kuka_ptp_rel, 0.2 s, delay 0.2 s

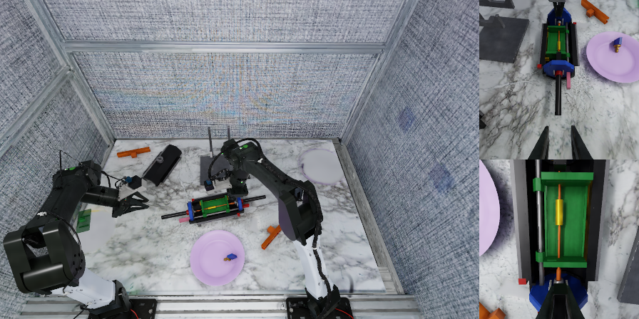R joints 33 126 115 -73 -15 -70, 359 -27 101, -5 26 -96, 97 22 1, 12. L joints 16 91 72 -74 48 94, 288 261 171, 18 -73 -66, -97 -24 0, 21. Camera -126 -51 887, 65 -1 -76, -1 -100 1

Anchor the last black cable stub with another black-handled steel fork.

R: PTP_REL {A1 -0.07, A2 0.00, A3 -0.09, A4 -0.01, A5 -0.14, A6 -0.04}
R: GRIP(0.0)
L: GRIP(20.5)
